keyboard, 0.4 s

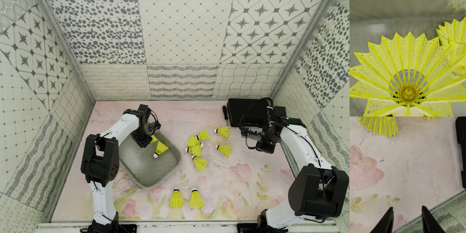R 396 746 436, 0 97 23, 43 -21 88, 38. L -163 821 490, 0 100 7, 69 5 -73, 25. Camera 878, 0 77 64, 100 0 0

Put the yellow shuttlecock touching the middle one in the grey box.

R> x1 L> d1 f14 w1 x9
